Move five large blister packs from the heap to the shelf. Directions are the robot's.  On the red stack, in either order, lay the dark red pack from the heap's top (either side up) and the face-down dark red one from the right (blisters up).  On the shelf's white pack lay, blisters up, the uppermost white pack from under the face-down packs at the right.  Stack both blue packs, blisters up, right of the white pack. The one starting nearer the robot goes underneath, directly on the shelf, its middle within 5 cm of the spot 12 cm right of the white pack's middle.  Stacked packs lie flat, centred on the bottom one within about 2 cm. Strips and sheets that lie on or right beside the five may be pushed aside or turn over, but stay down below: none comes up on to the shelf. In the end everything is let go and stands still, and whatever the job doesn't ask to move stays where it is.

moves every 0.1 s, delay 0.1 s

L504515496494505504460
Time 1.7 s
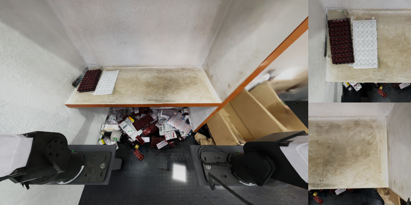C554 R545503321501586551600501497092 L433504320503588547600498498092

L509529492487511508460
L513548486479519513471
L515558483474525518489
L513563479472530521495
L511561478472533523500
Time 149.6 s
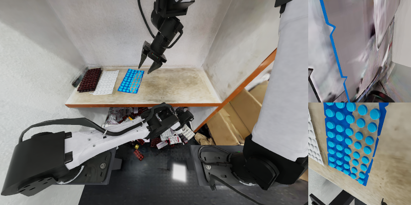C554 R488561339442581488581558498043 L556668344528555579518416552023

L496504499
L496505498
L496504498
L496504499
L496504499
L496504498
L496504498
L494504497500499502500
L491504496502498502500
L492504496501498502500
L492504497501499503500
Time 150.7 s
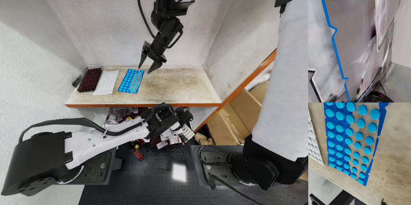C554 R488561339442581488581558498043 L555668344528554579517416551023

L493504499499498504500
L494504501498498504500
L495503501499498504500
L495502501499498503500
L495502501
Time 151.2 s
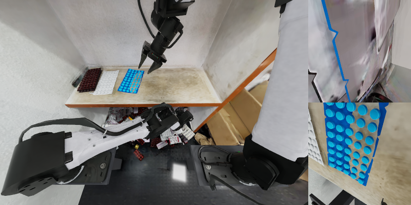C554 R488561339442581488581558498043 L555668344527554580518416551022

L495502501
L495502501
L495502501
L495502500
L495502500
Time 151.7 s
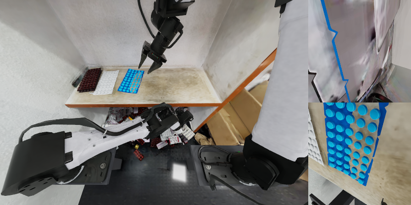C554 R488561339442581488581558498043 L555668344527554580518416551022

L495502500
L496502500
L496502500
L497502500
L497502500
L498502500
L498502500
L498501500
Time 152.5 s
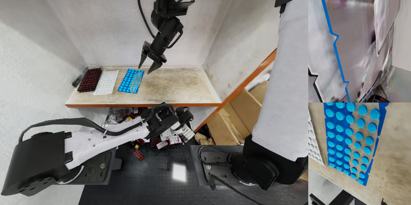C554 R488561339442581488581558498043 L554668344525555580518416552022

L498501500
L498502500
L498502500
L498502500
L499502500
L499502500
L499501500
hold
L499501500500500500495
L499501500500500500495
L499501500500500500494
L501500499500500499494
L502500499500501499494
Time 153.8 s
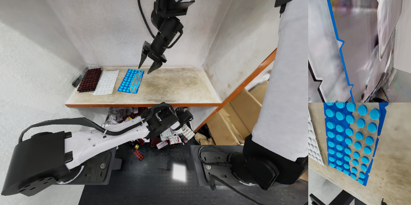C554 R488561339442581488581558498043 L553669344524555580519417552014

L503499499501501499495
L504498499
L504498499
L503499499
L503499499
L503498499
L503498499
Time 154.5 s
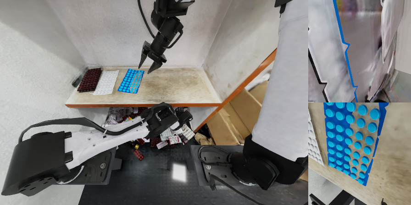C554 R488561339442581488581558498043 L553669344524556579519417552009

L503499499
L503499499
L503498500
L503499499
L503499499
L503499499
L502498500
L502499500
L502499500
L502499500
hold
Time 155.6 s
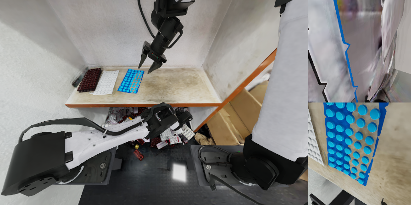C554 R488561339442581488581558498043 L553669344524555580519417552009

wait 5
L500497498500501499495
L500495495500503499495
L499494493500504500495
L500493492499505501507
L503492491499506500500
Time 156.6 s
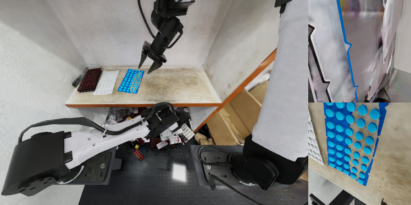C554 R488561339442581488581558498043 L551669343526554580519416550008

L505492490499506500500
L507492493499505500500
L508491493500505500500
L509490491500506499500
L509490492500506499500
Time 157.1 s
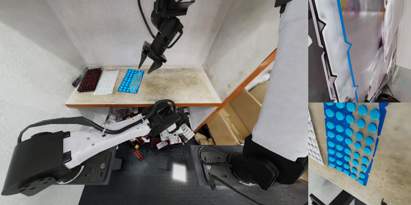C554 R488561339442581488581558498043 L549669341529553579521415549008

L510490491500506500500
L511490490500507499500
L512489491499506499500
L512489493499505499500
L513489495499504499500
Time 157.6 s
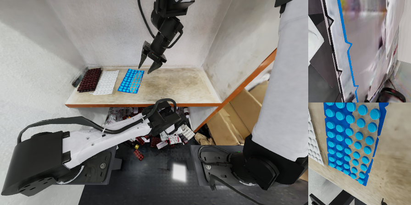C554 R488561339442581488581558498043 L548669339532553578524415547008

L513489496499503499500
L513489496499503498500
L513489496499503498500
L513490498500503498500
L512490500
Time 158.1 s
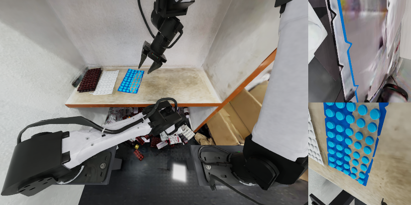C554 R488561339442581488581558498043 L549669337534554577525416548008

L509490503
L507490504
L505491506
L504492506
L503492506502498499500
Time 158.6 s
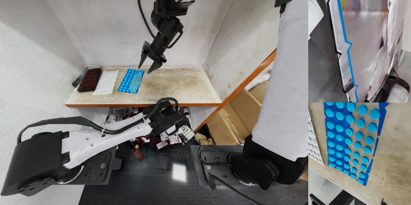C554 R488561339442581488581558498043 L551669336536555575526417549008

L503492506
L503493506
L501494505
L500497504
L499497504
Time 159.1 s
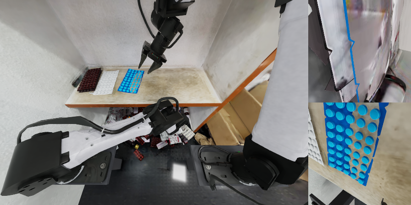C554 R488561339442581488581558498043 L551668336537555575526416548007

L500497503
L500498503
L501498502
L501498502
hold
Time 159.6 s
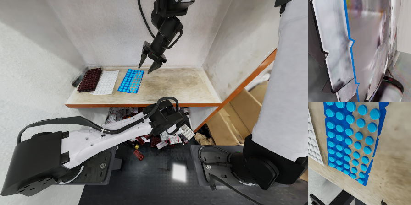C554 R488561339442581488581558498043 L551667337536554576525416548007

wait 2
L500500497500502500500
L499500494500504500500
L498500491500506501500
L497503488500507503500
L496506486499508503500
L496506484499509503500
